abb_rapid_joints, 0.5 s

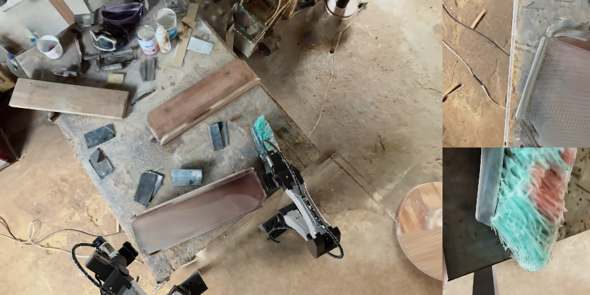R joints -8 59 55 -76 11 5, 167 -338 156, 13 -22 -97, -25 -95 18, 91. L joints 20 73 77 -70 8 10, 272 353 231, 43 1 -90, 13 -99 5, 82. Camera 98 10 1415, 24 -17 -96, -57 -82 0
T_ROB_R: MoveAbsJ [-8.3,59.5,55.1,-76.2,11.3,4.8], vmax, fine, tool0;
T_ROB_R: g_MoveTo 90.7;
T_ROB_L: MoveAbsJ [19.7,72.8,76.6,-69.7,8.3,10.2], vmax, fine, tool0;
T_ROB_L: g_MoveTo 81.7;

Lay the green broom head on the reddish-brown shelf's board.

T_ROB_R: MoveAbsJ [-24.2,67.9,59.4,-71.4,0.2,0.5], vmax, fine, tool0;
T_ROB_R: g_MoveTo 91.4;
T_ROB_L: MoveAbsJ [19.7,72.8,76.6,-69.7,8.1,10.2], vmax, fine, tool0;
T_ROB_L: g_MoveTo 82.1;
